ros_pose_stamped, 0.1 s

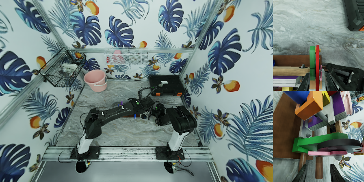R 346 -124 57, 54 78 -31, 49 0 87, 41. L 340 -87 147, 68 1 -73, 3 -100 1, 26. Camera -56 -61 808, 63 0 -78, 0 -100 0
right_pose: {position: {x: 0.3461, y: -0.1235, z: 0.0573}, orientation: {x: 0.397, y: 0.706, z: 0.583, w: 0.057}}
right_gripper: {position: 0.0408}
left_pose: {position: {x: 0.3402, y: -0.0867, z: 0.1466}, orientation: {x: -0.931, y: -0.017, z: -0.366, w: 0.001}}
left_gripper: {position: 0.0263}

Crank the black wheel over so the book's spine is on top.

right_pose: {position: {x: 0.3487, y: -0.1201, z: 0.0561}, orientation: {x: 0.397, y: 0.705, z: 0.584, w: 0.059}}
right_gripper: {position: 0.0407}
left_pose: {position: {x: 0.3425, y: -0.0867, z: 0.1324}, orientation: {x: -0.932, y: -0.005, z: -0.361, w: 0.002}}
left_gripper: {position: 0.0260}
